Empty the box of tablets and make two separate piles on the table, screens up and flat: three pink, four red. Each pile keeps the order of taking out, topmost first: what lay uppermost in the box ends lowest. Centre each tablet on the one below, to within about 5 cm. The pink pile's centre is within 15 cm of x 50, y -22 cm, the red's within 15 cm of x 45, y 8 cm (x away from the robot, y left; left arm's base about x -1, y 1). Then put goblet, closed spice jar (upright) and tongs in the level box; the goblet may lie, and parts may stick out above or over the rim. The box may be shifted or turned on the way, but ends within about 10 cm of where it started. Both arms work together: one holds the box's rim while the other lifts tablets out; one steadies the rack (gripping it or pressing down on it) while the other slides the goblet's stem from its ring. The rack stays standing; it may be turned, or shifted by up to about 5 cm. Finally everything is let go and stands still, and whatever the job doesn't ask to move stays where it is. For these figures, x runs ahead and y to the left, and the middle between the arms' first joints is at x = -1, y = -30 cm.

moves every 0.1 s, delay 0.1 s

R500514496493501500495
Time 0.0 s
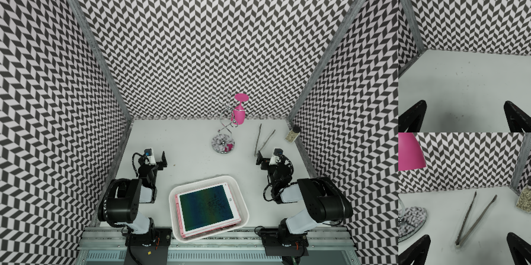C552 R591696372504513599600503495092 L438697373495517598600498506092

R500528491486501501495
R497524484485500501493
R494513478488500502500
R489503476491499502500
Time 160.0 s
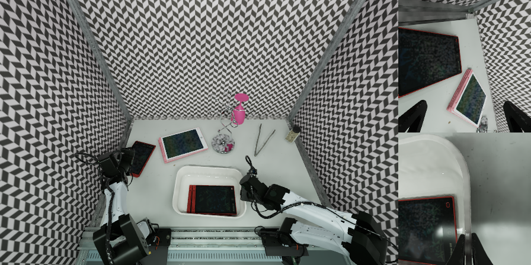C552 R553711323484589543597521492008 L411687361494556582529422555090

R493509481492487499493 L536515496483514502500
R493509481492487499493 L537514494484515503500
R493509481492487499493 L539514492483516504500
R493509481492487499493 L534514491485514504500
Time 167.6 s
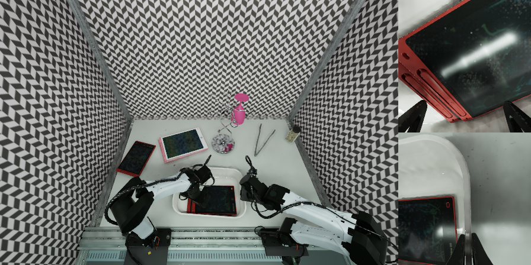C552 R553711323484589543597521492008 L496721315511599493586487452090

R494509481492487499493 L501504501
R494509481492487499493 L501503500
R494509481492487499493 L500503500
R494509481492487499493 L499503499
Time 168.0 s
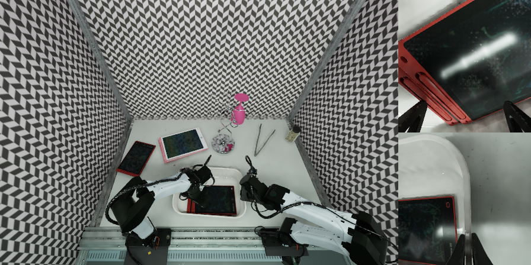C552 R553711323484589543597521492008 L496722315512599493586486452090

R494509481492487499493 L500503499
R494509481492487499493
R493509481492487499493
R493509481492487499493
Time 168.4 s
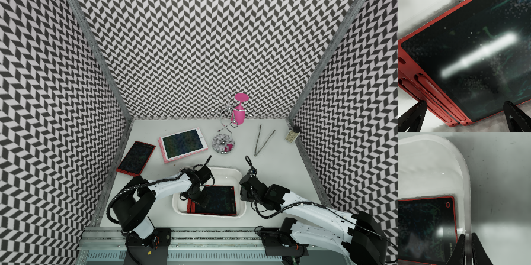C552 R553711323484589543597521492008 L496723315511599493587487452090

R494509481492487499493
R494509481492487499493
R494509481492487499493
R494509481492487499493
R494509481492487499493 L501500499
R494509481492487499493 L503500500
R494509481492487499493 L504500500
R494509481492487499493 L506500500
R494509481492487499493 L508498501
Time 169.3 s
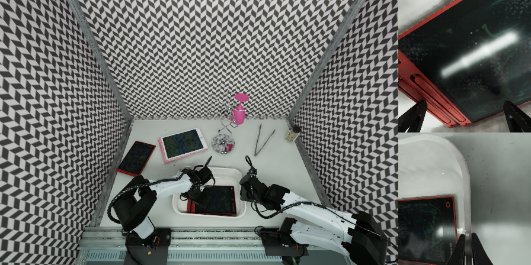C552 R553711323484589543597522492008 L496723315510599492586487451091

R494509481492487499493 L510498504
R494509481492487499493 L511497506
R494509481492487499493 L513497508
R494509481492487499493 L515496509
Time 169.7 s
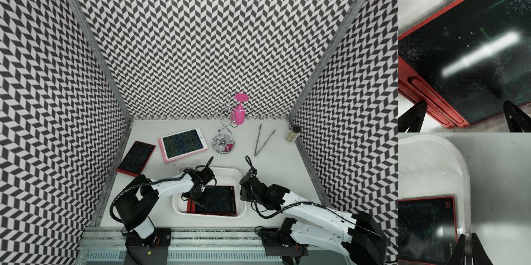C552 R553711323484589543597522492008 L497723315509599493587488452091

R494509481492487499493 L516496508
R494509481492487499493 L516496508
R494509481492487499493 L515496507
R494509481492487499493 L517496507501500497500
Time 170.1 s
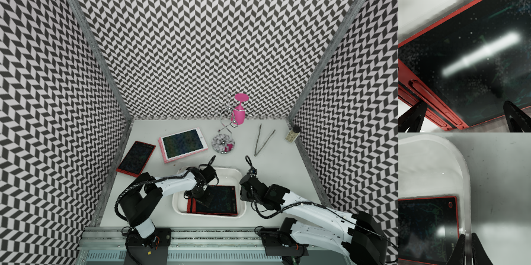C552 R553711323484589543597522492008 L499724316508599492587489452091

R494509481492487499493 L519496508501501496500
R494509481492487499493 L521495508501501495500
R494509481492487499493 L520495507501501494500
R494509481492487499493 L520495506501501494500
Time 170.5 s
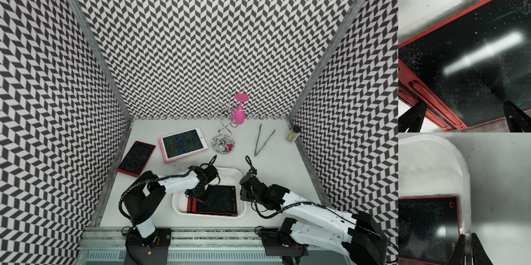C552 R553711323484589543597522492008 L499724317505600492588492453091

R494509481492487499493 L519495505501501493500
R494509481492487499493 L519495504501502493500
R494509481492487499493 L519495504501502493500
R494509481492487499493 L519495504501502493500
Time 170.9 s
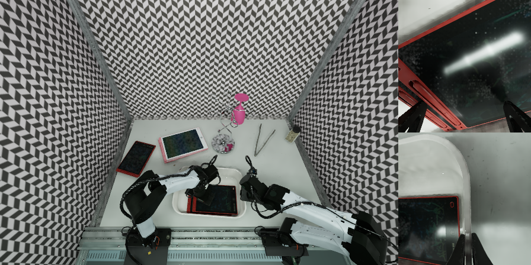C552 R553711323484589543597522492008 L500724318504600492588493453091

R494509481492487499493 L518495504501501493500
R494509481492487499493 L517495502501501493500
R494509481492487499493 L516494501501502493500
R494509481492487499493 L516494501500501493500
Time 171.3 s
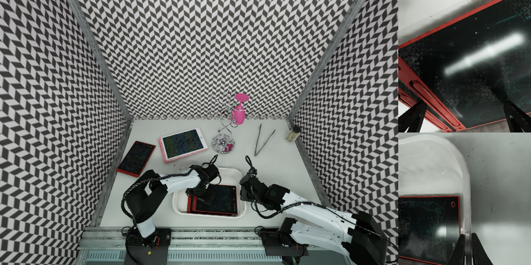C552 R553711323484589543597522492008 L500724319504600493588493453091

R494509481492487499493 L515495500500501493500
R494509481492487499493 L514495499500501493500
R494509481492487499493 L514496498499501493500
R493509482492487499493 L514496498499501493500
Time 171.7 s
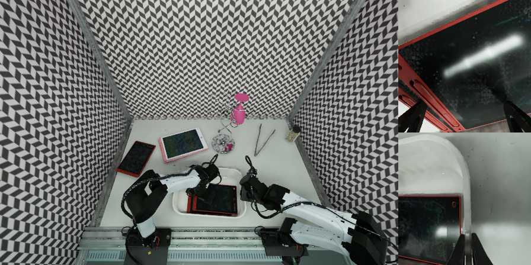C552 R553711323484589543597521492008 L501724319504600494588493453091

R493509481492487499493 L513496498499502493500
R493509481492487499493 L513496498499502493500
R494509481492487499493 L513496498499502494500
R493509482492487499493 L513496498499501494500
R493509481492487499493 L513496498499501494500
R493509481492487499493 L513496498499502493500
R494509481492487499493 L513496497499502493500
R493509482492487499493 L515495495498502492500
R493509481492487499493 L516494493496502491500
R493509481492487499493 L517491496497501491500
R493509482492487499493 L517488499499499491500
R493509481492487499493 L521483505505498489500
R493509482492487499493 L525478511510497487500
R493509482492487499493 L527473512517496484500
R493509481492487499493 L527469511521496482500
R493509482492487499493 L525469506523497481500
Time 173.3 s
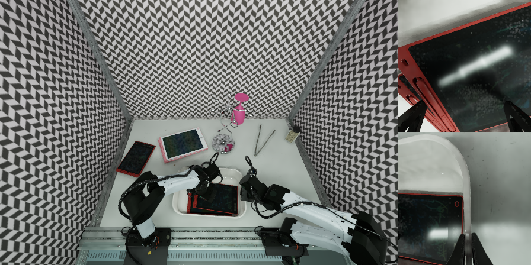C552 R553711323484589542597521493008 L502721322507600504590495456091

R493509482492487499493 L526470506524498479500
R493509482492487499493 L525472505524498478500
R493509482492488500493 L525472506524498477500
R493509482492487499492 L524471506524497477500
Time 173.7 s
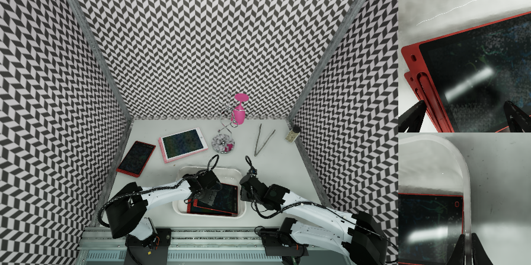C552 R553711323484589542597521493008 L503716322515596523590497456091

R493509482492487499493 L524470507524497477500
R493509482492487499493 L524470506523495475500
R493509482492488500493 L523470505522493474500
R493509482492488500493 L520474501516491473500
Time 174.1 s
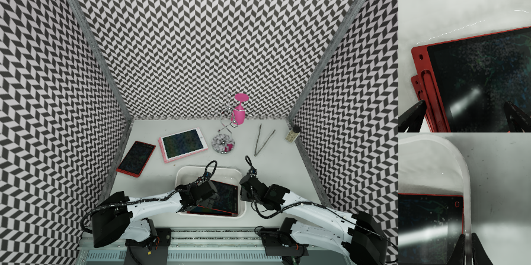C552 R553711323484589542597521493008 L504711322526585546590496457091

R493509482492487500493 L517478497510490473500
R493509482492487500492 L513481495503488474500
R493509482492487500493 L509484493498487476500
R493509482492488500492 L512480495494486476500
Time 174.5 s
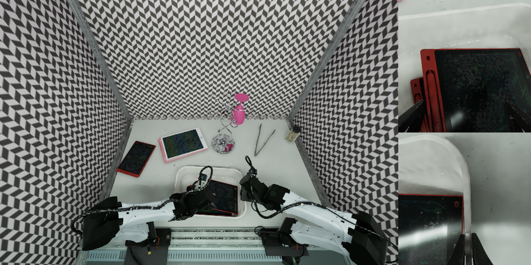C552 R553711323484589542597521493008 L505707322533573559593486466091

R493509482492488500493 L515477496492486475500
R493509482492488500493 L518473497491486474500
R493509482492488500493 L520467498490487472500
R493509482492488500493 L523465497488490471500
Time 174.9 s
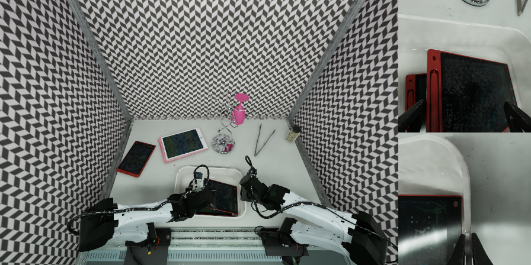C552 R553711323484589542598521493008 L506702322536569562593469481091

R493509482492488500493 L522468495487492471500
R493509482492488500492 L516474495487497476500
R493509482492488500493 L510478495487501481500
R493509482492488500493 L495481507492498486500
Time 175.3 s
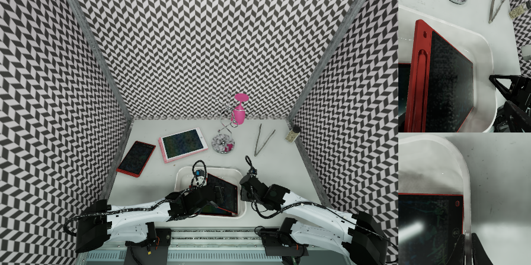C552 R553711323484589542598521493008 L517693318556564552579440488091

R493509482492488500493 L482482521497491491500
R493509482492488500493 L485486517498494493472
R493509482492488500493 L494491508497499493472
R493509482492488500492 L495499505497502494468
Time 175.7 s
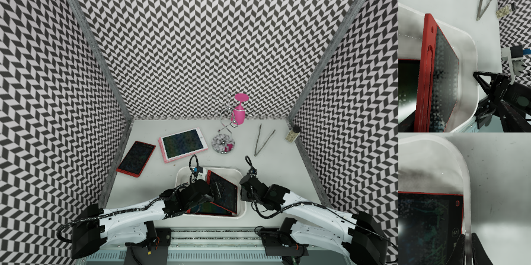C552 R553711323484589542598521493008 L519687318566560545570429491071

R493509482492488500493 L490504509496501496482
R493509482492488500493 L483512515497497499473
R493509482492488500493 L479519517499495503481
R493509482492488500493 L478522516500494505472
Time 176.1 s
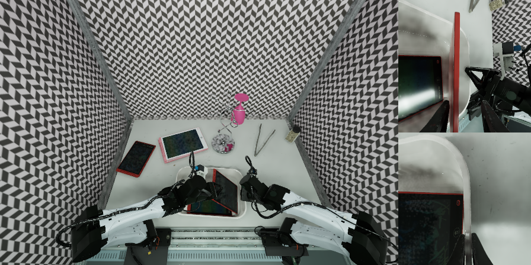C552 R553711323484589542598521493008 L520686318573557538564424492033

R493509482492488500493 L479522516501494506481
R493509482492488500493 L479522514502494506481
R493509482492488500492 L480522512502494506488
R492509482492488500492 L482519508500494503493
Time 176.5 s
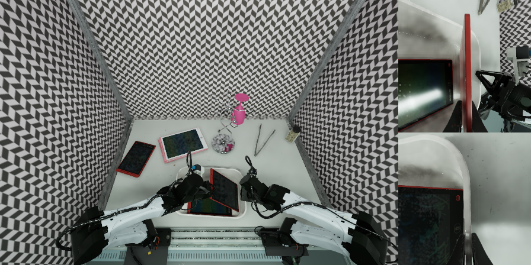C552 R553711323484589542598521493008 L515692321569561539568427493006

R492509482492488500492 L485515505500495502495
R492509482492488500492 L483514504499496503495
R492509482492488500492 L481513503498496505495
R492509482492488500492 L480509502497497505495
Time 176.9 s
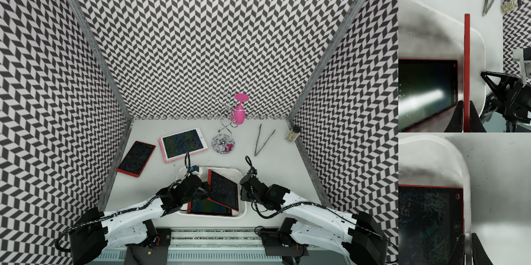C552 R553711323484589543598521493008 L514693321569561540568427493005

R492509482492488500492 L478505500497497506495
R492509482492488500492 L480496504499496504495
R492509482492488500492 L482487510502494502495
R492509482492488500492 L484489513503493501495
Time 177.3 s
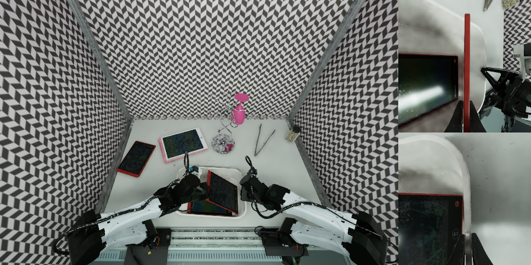C552 R553711323484589543598521493008 L513693319570562536568427494005

R492509482492488500492 L484492514504493502495
R492509482492488500492 L484497513503493503495
R492509482492488500492 L485499513503493503495
R492509482492488500493 L485498514504492503495
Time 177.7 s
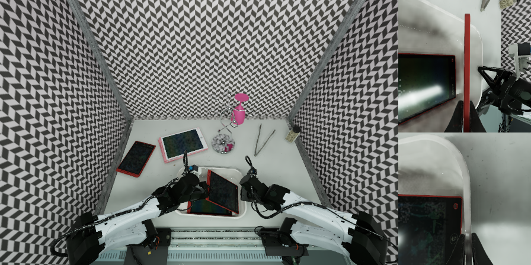C552 R553711323484589543598521493008 L513691319571561535567426494005

R492509482492488500492 L485498514504492503495
R492509482492488500492 L487498512503493503495
R492509482492488500493 L490500509503495502495
R492509482492488500492 L494501506502497502495
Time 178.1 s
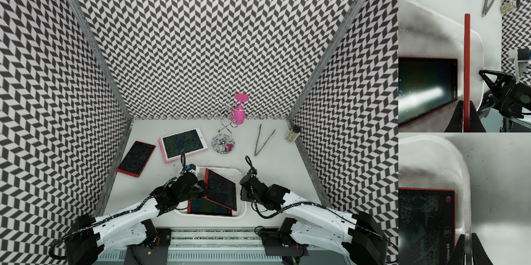C552 R553711323484589543598521493008 L511690321569561538568427495005

R492509482492488500493 L497501503
R492509482492488500493 L499502501
R492509482492488500493
R492509482492488500493
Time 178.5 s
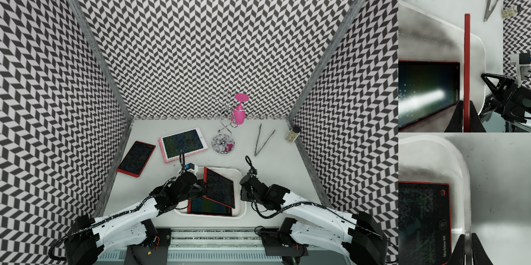C552 R553711323484589543598521493008 L509690322567562541569428495005

R492509482492488500493
R492509482492488500492
R492509482492488500493 L496489498499500497495
R492509482492488500493 L491477497498501495495
R492509482492488500493 L487461498497501491495
R492509482492488500493 L487451497497502488495
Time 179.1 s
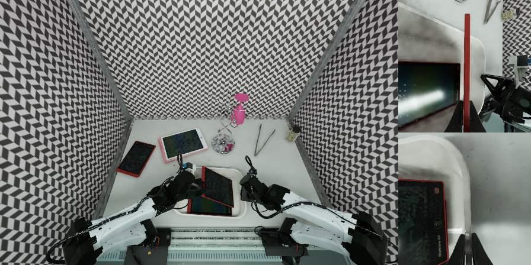C552 R553711323484589543598521493008 L507687323567561543568427497005

R492509482492488500493 L487451495497503488495
R492509482492488500493 L487457492496504489495
R492509482492488500493 L480468495496501491495
R492509482492488500493 L475476498496498492495
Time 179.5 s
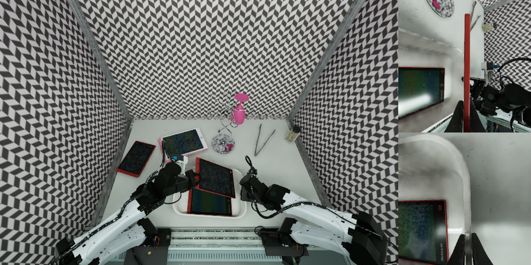C552 R553711323484589543598521493008 L501670326573550546558418497005

R492509482492488500493 L468489503497493494495
R492509482492488500492 L466498505498491495495
R492509482492488500493 L470503505499491496495
R492509482492488500493 L470511506498491497495
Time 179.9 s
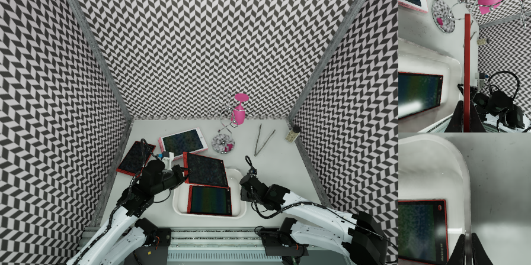C552 R553711323484589543598521493008 L489663329570544556552414503005

R492509482492488500492 L469517508497490498495
R492509482492488500493 L469517509498490497495
R492509482492488500493 L469517510499490497495
R492509482492488500493 L470514509500490497495
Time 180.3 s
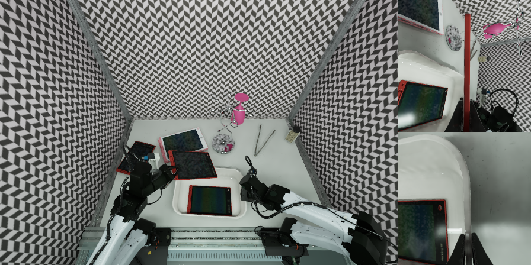C552 R553711323484589543598521493008 L475666334559542568548413512005

R492509482492488500493 L471511510501491497495
R492509482492488500493 L471508512502491496495
R492509482492488500493 L470508514503490496495
R492509482492488500493 L471506514503490496495
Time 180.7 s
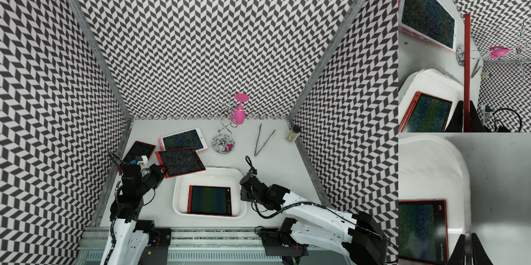C552 R553711323484589543598521493008 L462670338546542578544413521005

R492509482492488500493 L471505514504490497495
R492509482492488500493 L470504516505490497495
R492509482492488500493 L469506517505490497495
R493509482492488500493 L468507518504489497495
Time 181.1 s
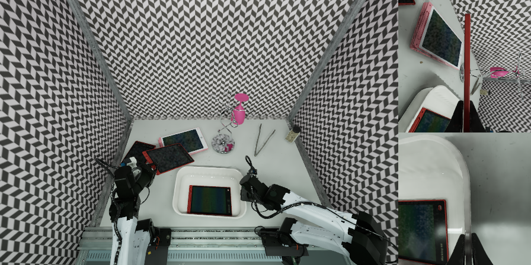C552 R553711323484589543598521493008 L451672342534540585538411526005

R493509482492488500493 L467506518504489497495
R492509482492488500493 L467504518505488497495
R492509482492488500493 L465504519505487496495
R493509482492488500493 L464504519506486496495
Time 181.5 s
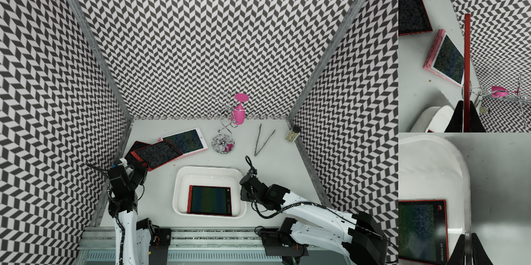C552 R553711323484589543598521493008 L437675348518538591532411531005

R492509482492488500493 L461504519506485497495
R493509482492488500493 L459504519506484497495
R493509482492488500493 L458502519506483498495
R493509482492488500493 L459501518506483498495
